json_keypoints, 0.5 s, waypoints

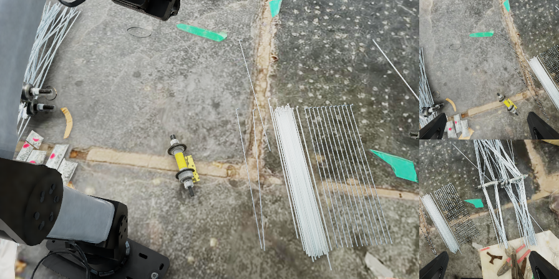R 274 -251 310, 47 2 -88, 2 -100 -2, 95. L 274 264 312, 48 1 -88, 1 -100 -1, 95. Camera -79 -3 694, 44 21 -87, 43 -90 0
{"right": {"points": [217.5, -254.1, 416.2, 272.7, -193.9, 311.3, 275.1, -308.5, 309.4]}, "left": {"points": [217.1, 261.8, 417.3, 275.0, 206.3, 311.2, 273.7, 320.9, 312.5]}}

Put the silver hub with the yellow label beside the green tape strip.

{"left": {"points": [210.5, 241.9, 370.4, 263.1, 212.5, 261.3, 253.4, 279.3, 259.5]}}
